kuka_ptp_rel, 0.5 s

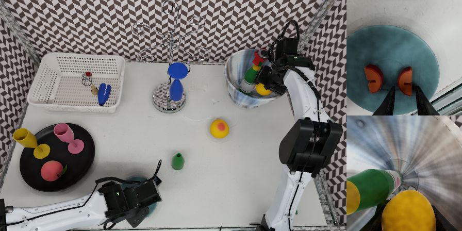R joints -8 128 121 -57 3 21, 529 -385 130, 41 -11 -91, -47 -87 -11, 65. L joints -67 79 41 -43 -5 -22, 107 94 27, 12 -11 -99, -70 -71 -1, 34. Camera -12 4 851, 49 -4 -87, -2 -100 3

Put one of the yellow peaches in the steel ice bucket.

R: PTP_REL {A1 0.11, A2 0.07, A3 -0.12, A4 0.07, A5 0.05, A6 0.10}
R: GRIP(24.8)
L: PTP_REL {A1 0.01, A2 -0.03, A3 -0.05, A4 -0.01, A5 -0.07, A6 0.03}
L: GRIP(33.3)
